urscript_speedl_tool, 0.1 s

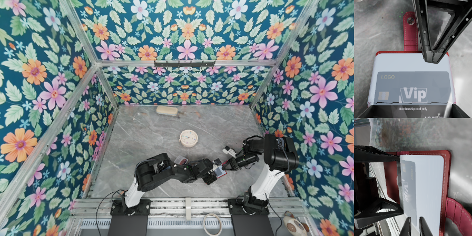R 285 881 306, -81 56 -17, 52 83 21, 11. L 210 893 297, 67 67 31, 41 1 -91, 84. Camera 911, 0 78 62, 100 0 0

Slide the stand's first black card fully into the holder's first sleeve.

speedl(in_tool([-0.001, 0.013, -0.031, -0.05, -0.03, -0.03]), a=5) # right
rq_move(204) # right
speedl(in_tool([0.000, 0.000, 0.000, 0.00, 0.00, 0.00]), a=5) # left
rq_move(84) # left
